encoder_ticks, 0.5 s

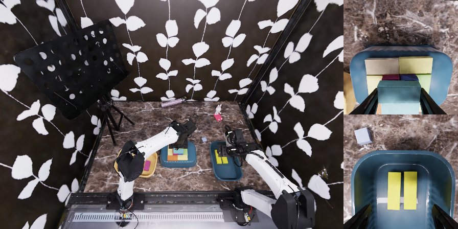R joints 9 66 45 -47 2 9, 248 -270 95, 36 3 -93, 0 -100 -3, 85. L joints -49 109 96 -67 -10 -49, 279 20 117, 20 -1 -98, -1 -100 0, 61. Camera -101 71 899, 62 -2 -78, -1 -100 2
2152,2799,2557,1510,2072,2147,85,1488,3288,3135,1286,1936,1495,61

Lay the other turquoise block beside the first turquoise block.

2152,2799,2557,1510,2072,2147,85,1487,3287,3129,1291,1943,1494,50
